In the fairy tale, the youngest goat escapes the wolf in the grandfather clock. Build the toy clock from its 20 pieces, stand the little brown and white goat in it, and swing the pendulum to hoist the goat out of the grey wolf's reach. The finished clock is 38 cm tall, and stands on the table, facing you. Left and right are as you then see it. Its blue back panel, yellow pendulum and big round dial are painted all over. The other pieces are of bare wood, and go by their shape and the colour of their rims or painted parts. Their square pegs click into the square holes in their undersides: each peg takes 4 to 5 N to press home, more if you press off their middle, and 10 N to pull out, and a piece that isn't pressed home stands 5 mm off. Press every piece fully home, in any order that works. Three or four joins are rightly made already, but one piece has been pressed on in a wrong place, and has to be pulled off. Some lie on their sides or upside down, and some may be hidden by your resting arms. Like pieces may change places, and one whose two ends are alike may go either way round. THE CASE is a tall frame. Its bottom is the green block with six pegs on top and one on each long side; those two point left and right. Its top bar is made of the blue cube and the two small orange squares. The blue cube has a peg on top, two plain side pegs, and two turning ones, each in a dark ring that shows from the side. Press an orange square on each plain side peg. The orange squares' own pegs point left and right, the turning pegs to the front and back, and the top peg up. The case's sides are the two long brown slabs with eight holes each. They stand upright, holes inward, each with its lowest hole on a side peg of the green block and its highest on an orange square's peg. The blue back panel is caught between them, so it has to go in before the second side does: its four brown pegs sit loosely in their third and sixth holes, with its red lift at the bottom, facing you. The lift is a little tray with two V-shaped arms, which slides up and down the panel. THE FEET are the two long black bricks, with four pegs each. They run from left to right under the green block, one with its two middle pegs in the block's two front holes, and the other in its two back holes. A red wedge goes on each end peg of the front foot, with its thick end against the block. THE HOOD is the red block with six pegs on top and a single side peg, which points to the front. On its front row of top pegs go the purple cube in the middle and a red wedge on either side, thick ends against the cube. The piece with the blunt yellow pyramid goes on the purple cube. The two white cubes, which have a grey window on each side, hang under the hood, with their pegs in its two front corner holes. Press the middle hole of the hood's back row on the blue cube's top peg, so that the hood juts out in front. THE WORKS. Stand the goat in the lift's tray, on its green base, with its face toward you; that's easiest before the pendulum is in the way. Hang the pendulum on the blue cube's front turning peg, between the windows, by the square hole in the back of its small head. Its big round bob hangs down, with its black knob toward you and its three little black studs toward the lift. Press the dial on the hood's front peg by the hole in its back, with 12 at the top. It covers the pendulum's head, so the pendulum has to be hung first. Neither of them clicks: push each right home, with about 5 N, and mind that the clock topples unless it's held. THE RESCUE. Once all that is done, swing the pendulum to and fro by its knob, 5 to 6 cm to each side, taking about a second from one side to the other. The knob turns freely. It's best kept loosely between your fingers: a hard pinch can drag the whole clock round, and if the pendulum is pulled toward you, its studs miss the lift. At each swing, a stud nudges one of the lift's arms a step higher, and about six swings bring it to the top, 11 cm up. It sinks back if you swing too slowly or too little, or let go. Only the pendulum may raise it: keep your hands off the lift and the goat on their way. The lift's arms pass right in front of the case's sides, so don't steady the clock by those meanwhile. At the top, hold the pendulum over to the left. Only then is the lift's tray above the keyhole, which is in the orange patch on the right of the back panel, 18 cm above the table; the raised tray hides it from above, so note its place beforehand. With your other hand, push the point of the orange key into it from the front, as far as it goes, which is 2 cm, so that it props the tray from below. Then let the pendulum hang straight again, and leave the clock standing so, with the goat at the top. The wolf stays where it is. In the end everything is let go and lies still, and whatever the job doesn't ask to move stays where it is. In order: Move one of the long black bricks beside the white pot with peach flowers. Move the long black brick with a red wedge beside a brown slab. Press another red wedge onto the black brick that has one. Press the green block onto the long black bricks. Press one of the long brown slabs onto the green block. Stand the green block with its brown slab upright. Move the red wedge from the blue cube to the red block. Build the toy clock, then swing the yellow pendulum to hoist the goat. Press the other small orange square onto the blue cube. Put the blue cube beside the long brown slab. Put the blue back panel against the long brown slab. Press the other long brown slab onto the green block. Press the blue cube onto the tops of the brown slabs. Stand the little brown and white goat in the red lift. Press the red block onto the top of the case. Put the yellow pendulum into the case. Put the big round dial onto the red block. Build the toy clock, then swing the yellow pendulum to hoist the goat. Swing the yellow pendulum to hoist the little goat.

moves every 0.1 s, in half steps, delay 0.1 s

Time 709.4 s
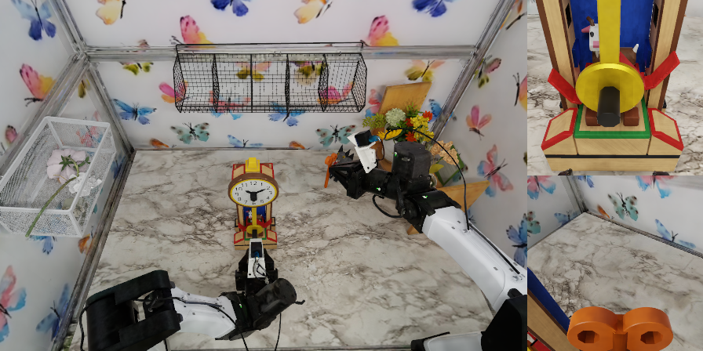C550 R541646380429531563570522568007 L494692346496524597600499505040

L498504537
L502500538
L506498537
L509498537
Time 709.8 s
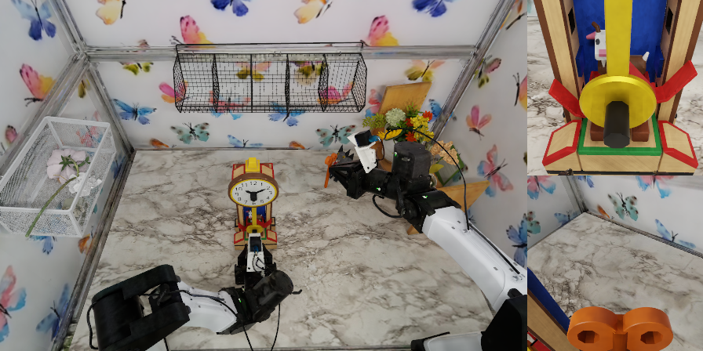C550 R541646380429531563570522568007 L492692351494524597600500507040

L509498535
L508500527
L508500525
L510500523
